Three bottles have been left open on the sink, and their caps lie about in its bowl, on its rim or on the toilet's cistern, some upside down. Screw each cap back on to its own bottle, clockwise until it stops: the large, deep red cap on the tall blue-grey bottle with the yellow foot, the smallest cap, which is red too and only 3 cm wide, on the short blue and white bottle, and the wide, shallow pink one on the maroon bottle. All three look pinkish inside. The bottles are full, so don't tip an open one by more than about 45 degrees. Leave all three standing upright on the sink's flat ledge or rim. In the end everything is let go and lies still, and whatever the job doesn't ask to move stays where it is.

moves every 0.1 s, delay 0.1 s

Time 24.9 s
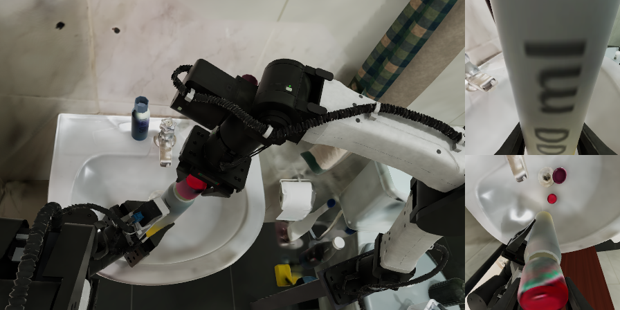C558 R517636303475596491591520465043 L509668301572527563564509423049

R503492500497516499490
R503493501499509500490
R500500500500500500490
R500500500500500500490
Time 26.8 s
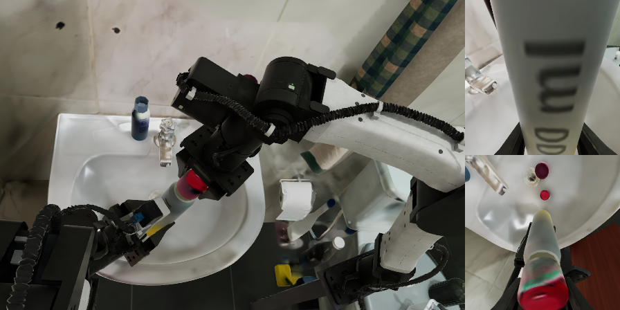C558 R517635303475596490575513435043 L509667301573526563563510423049

R502496502500503500490 L500502500
R500500500500500500490 L500503500
L499503500
L499503500
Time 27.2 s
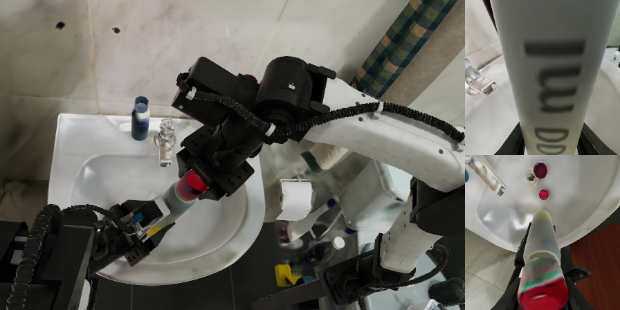C558 R517634303475596490575512435043 L509667301573526563563510423049

L499503500
L500503500
L500503500
L499502500
L499502500
L499503500
L500502500
L499502500
L499502500
R500500501500500500517 L499502500
R500500501500500500517 L500502500
R500500501501500500515 L500502500
L498509498495498501490
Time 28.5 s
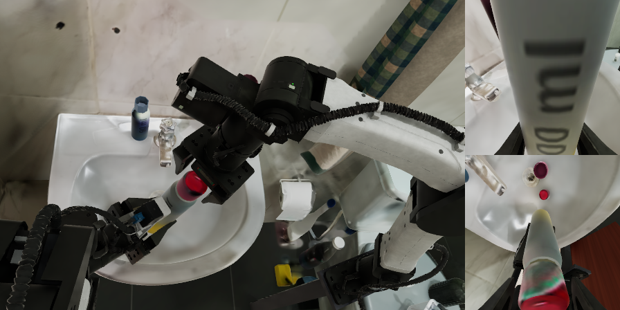C558 R517634303475596490575512435058 L510664302574523563562513423049

L497514496493498501490
L497514496493498501490
R500500501506478502500 L498514496493498501490
R500500500512456504500 L498513496493498501490
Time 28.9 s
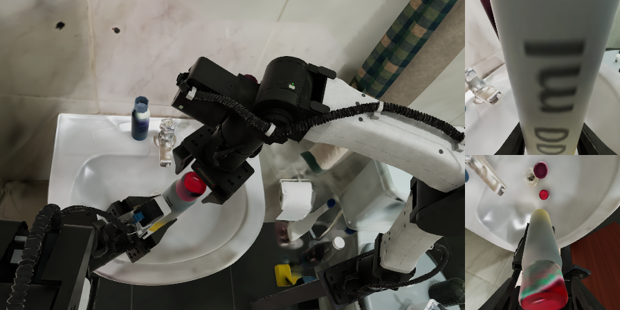C558 R517634303475596490576512436058 L510664302574522563562513423049

R500500500517438506500 L498511497494498501490
R500500500519428507500 L497509498496498501490
R500499501520424508500 L498506499498498501490
R500499501521421508500 L498503499
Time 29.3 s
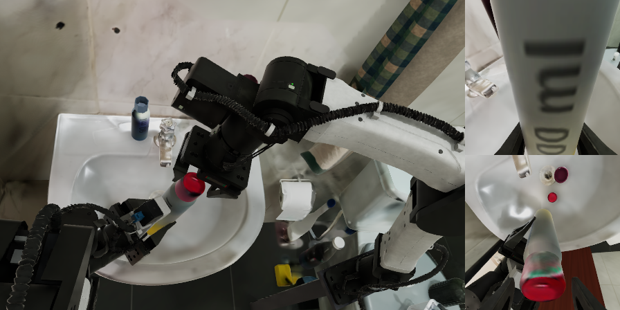C558 R517635303475596490596523486058 L509666301574526563562510423049

R500499500521420508500 L499502499
R500499499522419508500
R500499499516441506500
R500499500510463504500
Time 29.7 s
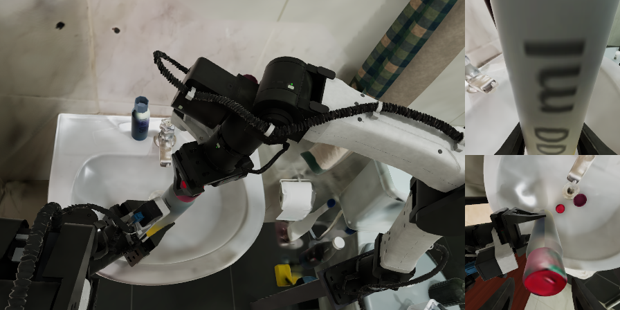C558 R517635303475596491578526558058 L509667301573527563563509423049

R501499501505480502500 L500498500
R501499500503489501500 L500498500
R501499500502494500500 L500498500
R501499500501496500500 L500498501
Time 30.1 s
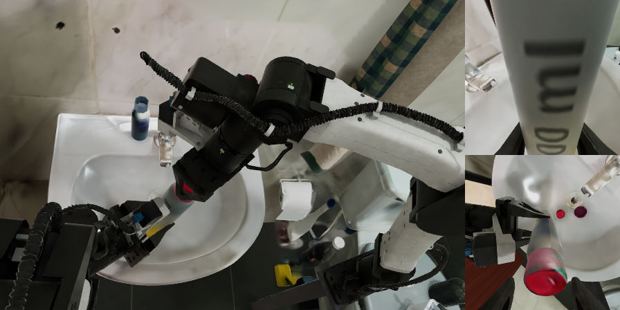C558 R516635303475596491562523575058 L509668301573527563564509423049

L501497501
L501497501
L500498501
L500497501
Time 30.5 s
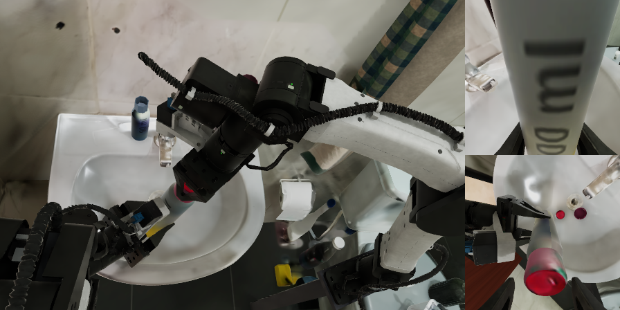C558 R516635303475596491559523577058 L509668301573527563564509423049

L500498501
hold
hold
hold
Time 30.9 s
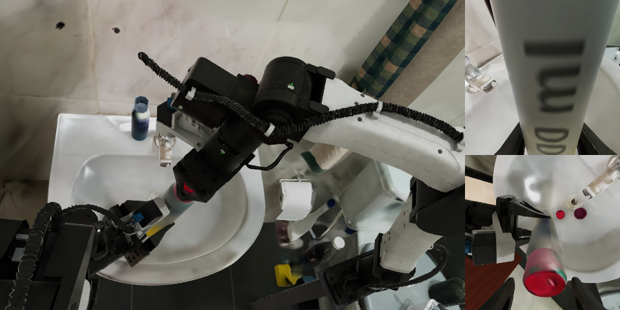C558 R516635303475596491559523577058 L509667301573527563564510423049

R500499500500501500460
R500499500500501500460
R499499500500501501460
R499499500500501501460
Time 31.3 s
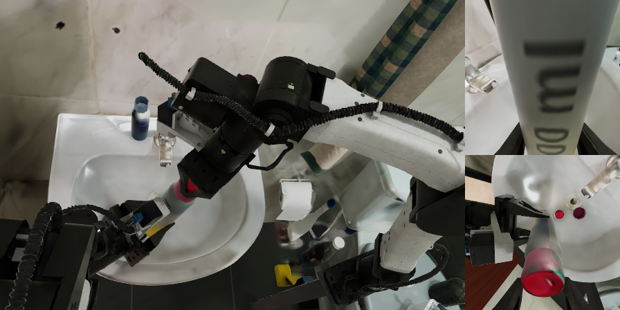C558 R517635303475597491560522577041 L509667301573527563564510423049

R499499499500500501460
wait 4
R501500500498506499490
R500501500497512499490
R500503499496516498490
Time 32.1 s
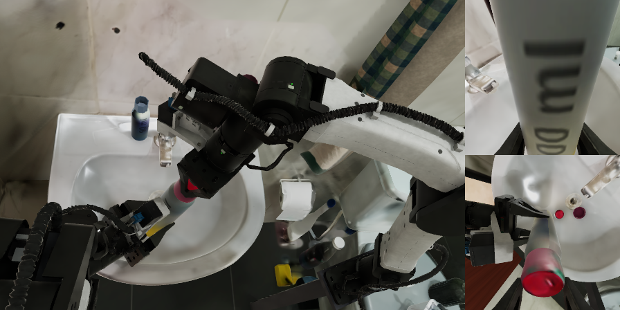C558 R517635303475597491562522576041 L509667301573527563564510423049

R499504499495518498490
R499506500495519498490
R499507500495520498490
R499509500493526497490
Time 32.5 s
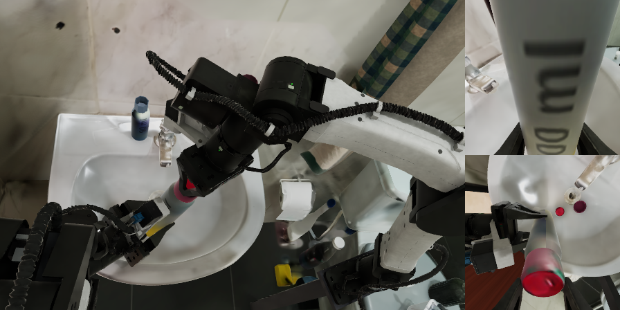C558 R517635303475597491574525563041 L509667301573527563564510423049

R499509500492531497490
R499508500489541496490
R499507500487549495490
R500506500485558494490 L501497501
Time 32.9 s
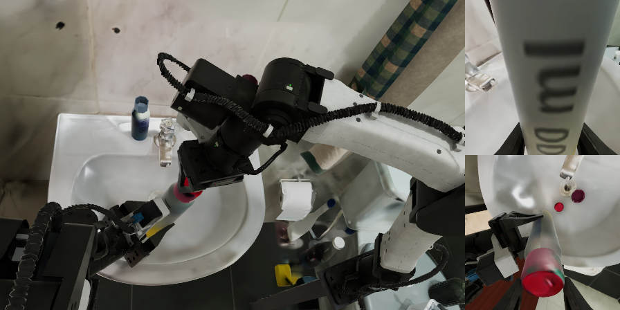C558 R517635303476597491590526535041 L509668301572527563564509423049

R500506500483563493490 L501497501
R500506499482567493490 L500497501
R500505499481569493490 L500497501
R501504499484558493490 L500497501
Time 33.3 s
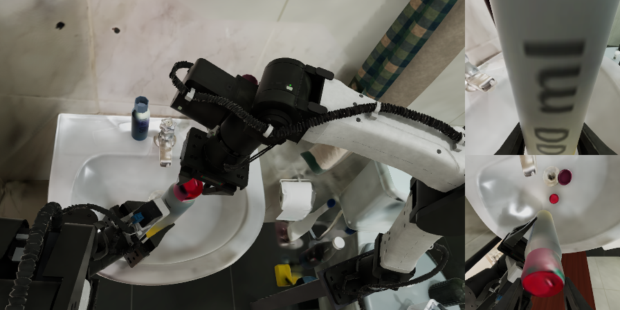C558 R517635303475596490595522477041 L509668301573527563563508423049

R501504499487547494490 L500497501
R500500500500500500490 L498497503
R500500500500500500490 L494496509504495502490
L494495510505495503490
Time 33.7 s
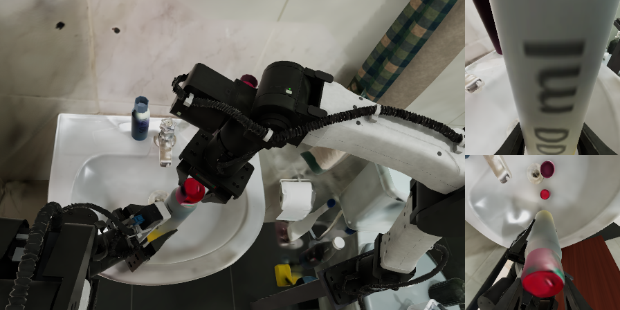C558 R518635301477597489588516455041 L510668299576527559560505420049

L496496506503497502490
L497497505503498501490
R500501499497508499490 L498497504502498501490
R500500499496514498490 L498497504502498501490
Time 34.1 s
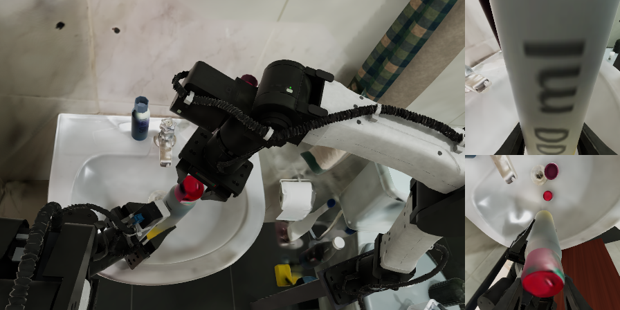C558 R517635302476597490588517457041 L510668300575527561562507422049

R500500499494519498490 L498497504
R500500499493524497490 L498497504502498501490
R500500500500500500490 L498497504
R500500500500500500490 L498497504
L498497503
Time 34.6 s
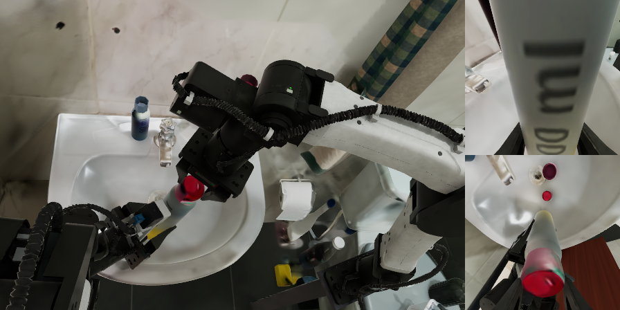C558 R517635302476597491587517455041 L510668300574527561562508422049

L500498501
R501501498
R501501498
R502501498498502499490
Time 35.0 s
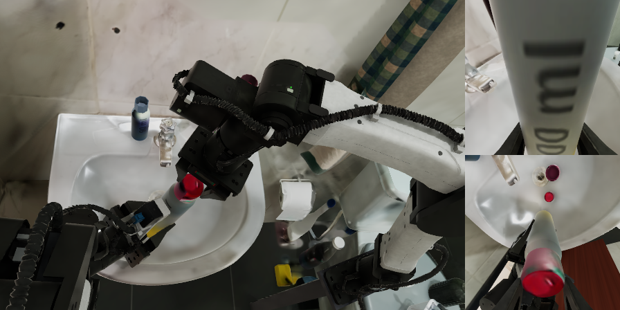C558 R517635303476597492588518456041 L509667301573527563563509423049

R502501498498502499526
R502501498498502499526
R502501497498502499523
R502501499 L505508492495504498490
R502501500 L506516488491505498490
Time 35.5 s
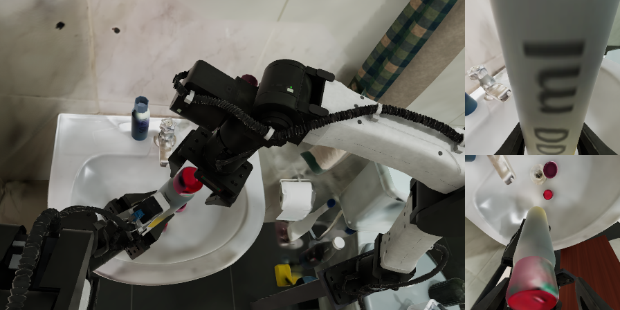C558 R517635302475596490586517452066 L508663304570523568566517427049

R502502500501497499500 L505516488491505498490
R504500502501497499500 L505516488491505498490
R505498503501498498500 L505515489491504498490
R509489503 L504512491493503499490
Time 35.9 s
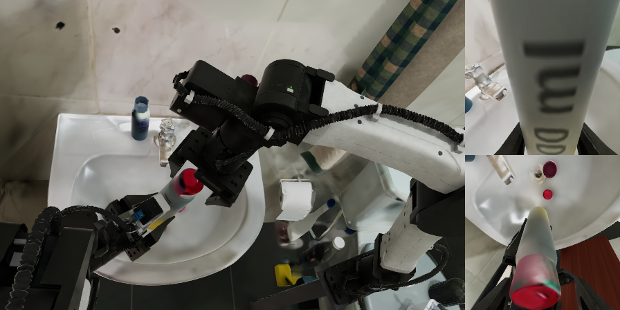C558 R517635302476596490586517452066 L508665303571524566565514425049

R512479504 L502507494496502499490
R507471509505495504507 L500500499
R503468514508492507507 L498495503500501498490
R502469517513484511500 L491488511501498496490
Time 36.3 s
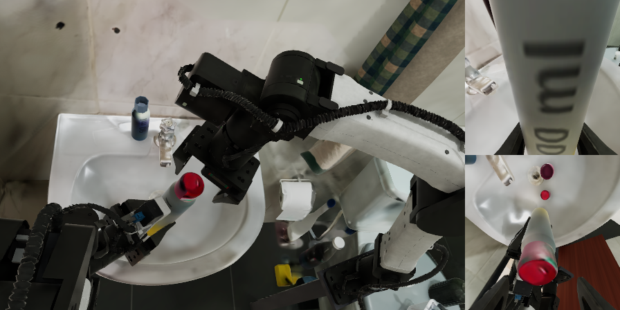C558 R519631302477597490587516453071 L509667301573527563563509423049

R500467520517478516500 L483481520503495495490
R501470521521472520500 L471472530504491492490
R500476522524469524500 L462466535504488490490
R495481522527467526500 L456461537504487489490
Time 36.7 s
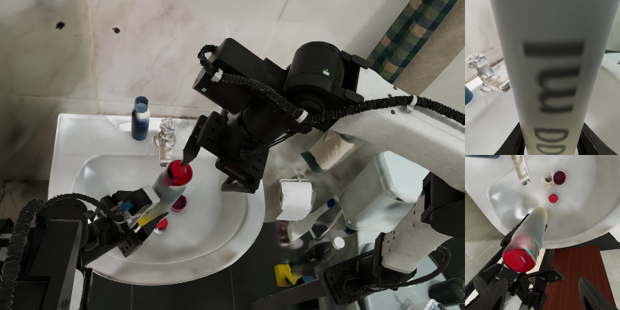C558 R521627305470595493592527472073 L503664306571523567567506426049

R488483522529466527500 L453459536504488489490
R482482523531466529500 L452459535505490489490
R480480523532466530500 L451461535506491490490
R479476523534467531500 L450466536507493492490
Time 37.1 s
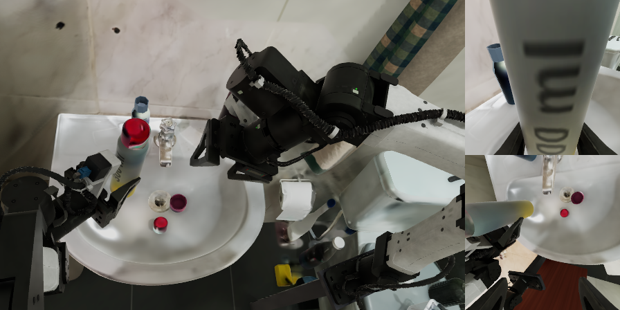C558 R524629310455589500589545507073 L488655318563514577577501437049

R478472522535467532500 L449472537507494493490
R477468519537468532500 L449486539506495495490
R478465518537469533500 L449493539506495496490
R479462516539470533500 L458502534506496498490
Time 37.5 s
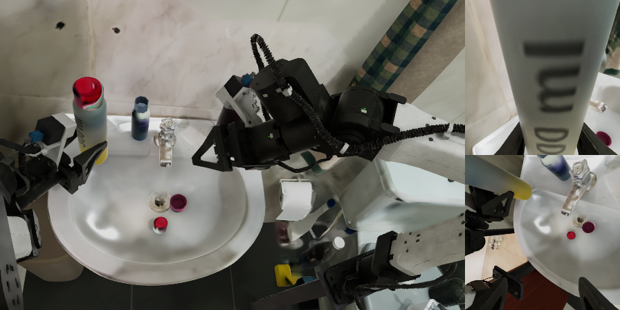C558 R523631314438579505572554543073 L471650330558506581581499442049

R480459515540470533500 L465507528505496499490
R482455512541471534500 L479510518505497500490
R484453510542472534500 L488511513505497501490
R487451506543473534500 L494508507504497501490
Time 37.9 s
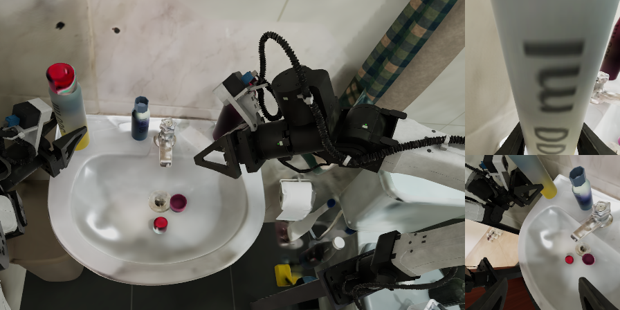C558 R521630317422563505546550573073 L462656338556504583583497444049

R490448504544474534500 L496505506504497501490
R493446501545475535500 L496500505503497501490
R497445498546476535500 L496502505502497500490
R501445495546477535500 L496502505501497500490
